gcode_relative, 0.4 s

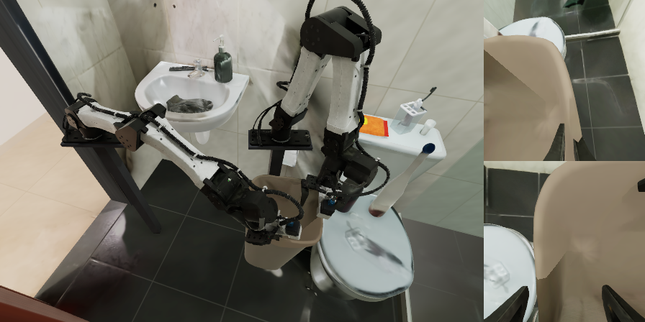R -216 -408 -60, -38 20 -90, 24 96 12, 75. L -311 -290 -65, -14 -64 -76, -94 32 -10, 8. Camera -578 -194 600, 63 1 -77, 2 -100 0

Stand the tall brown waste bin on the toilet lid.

T1 G91 G1 X-9.0 Y2.7 Z-17.7 A-0.2 B0.3 C0.2 S74.1
T2 G91 G1 X0.0 Y0.0 Z0.0 A0.0 B0.0 C0.0 S0.0
